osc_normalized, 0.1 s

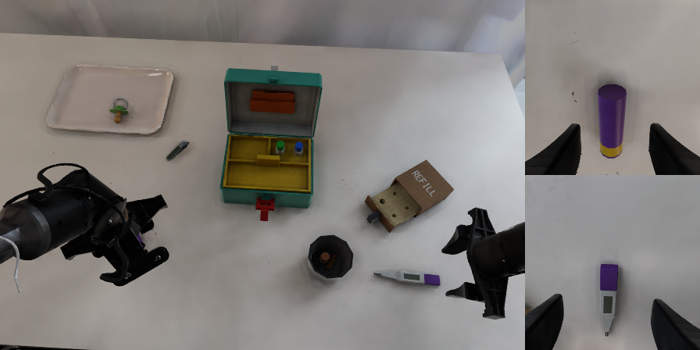R 197 -302 67, 2 24 -97, -100 9 0, 66. L 234 254 69, 19 14 -97, -58 81 0, 49. Camera 6 10 693, 50 2 -87, 5 -100 1

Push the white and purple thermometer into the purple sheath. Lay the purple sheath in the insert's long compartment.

[0.003, 0.000, -0.014, -0.008, 0.000, 0.008, -0.28, 0.000, 0.000, 0.000, 0.000, 0.000, 0.000, 0.00]
